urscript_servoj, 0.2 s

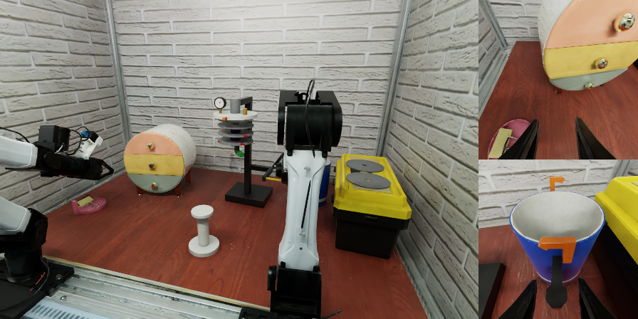R joints 5 97 47 25 16 8, 473 -310 126, 88 -20 -42, -22 -98 0, 45. L joints 17 51 22 2 20 7, 308 335 152, 89 -9 -44, -8 -100 5, 41. Camera -350 -300 462, 92 24 -32, 25 -97 0
servoj([0.0871, 1.7003, 0.8215, 0.4350, 0.2835, 0.1337]) # right
rq_move(131) # right
servoj([0.3038, 0.8844, 0.3830, 0.0262, 0.3557, 0.1236]) # left
rq_move(142) # left

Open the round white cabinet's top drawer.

servoj([0.1568, 0.9103, 0.4888, -0.0573, 0.1163, 0.0218]) # left
rq_move(134) # left
